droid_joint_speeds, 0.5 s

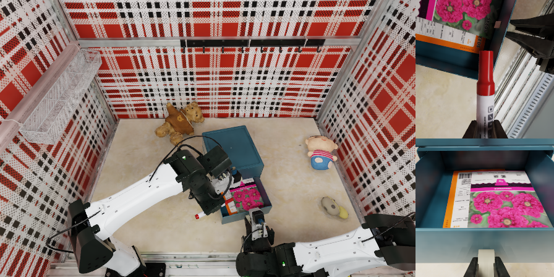R joints 91 73 25 -14 66 61, 148 -83 112, 90 21 -38, 22 -97 0, 13. L joints -54 86 86 -75 11 3, 154 36 221, -3 -31 -95, -85 -49 19, 14. Camera -123 56 881, 64 0 -77, 0 -100 -1

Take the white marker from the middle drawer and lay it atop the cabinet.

[-0.49, 0.12, -0.05, 0.80, -0.32, -0.72, 1.00, 0.02, -0.03, 0.00, -0.04, 0.00, -0.02, 1.00]
